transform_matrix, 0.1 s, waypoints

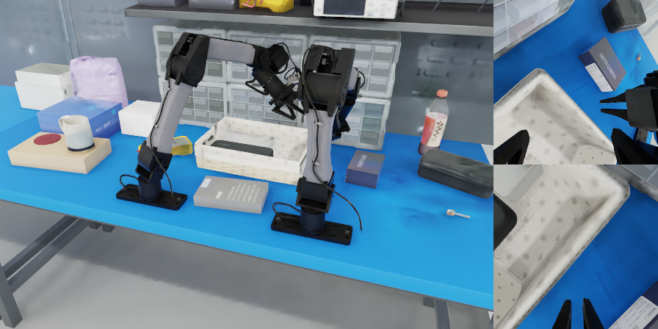R 312 -196 103, 35 33 -88, 62 -78 -4, 13. L 381 -105 160, 3 -71 -71, -66 -54 52, 83. Camera -820 -332 635, 83 28 -48, 32 -95 0
right matrix: 0.699 0.624 0.349 0.312 0.534 -0.780 0.325 -0.196 0.475 -0.040 -0.879 0.103; gripper: 0.013
left matrix: 0.751 -0.660 0.028 0.381 -0.451 -0.544 -0.708 -0.105 0.482 0.518 -0.706 0.160; gripper: 0.083

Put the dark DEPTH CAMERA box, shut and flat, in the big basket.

right matrix: 0.644 0.668 0.374 0.305 0.566 -0.744 0.355 -0.200 0.516 -0.017 -0.857 0.113; gripper: 0.012
left matrix: 0.728 -0.684 0.033 0.387 -0.458 -0.522 -0.720 -0.132 0.510 0.509 -0.693 0.159; gripper: 0.084
